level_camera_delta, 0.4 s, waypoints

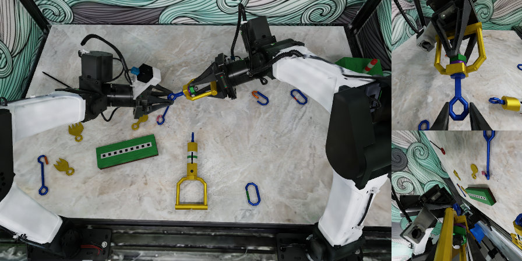R -4 541 373, -92 37 -11, 38 81 -45, 25. L -83 566 362, 93 33 15, 15 3 -99, 25. Camera 698, -2 91 42, 100 2 0

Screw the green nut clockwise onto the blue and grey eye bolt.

R499500503479508498475 L501499505505499501475
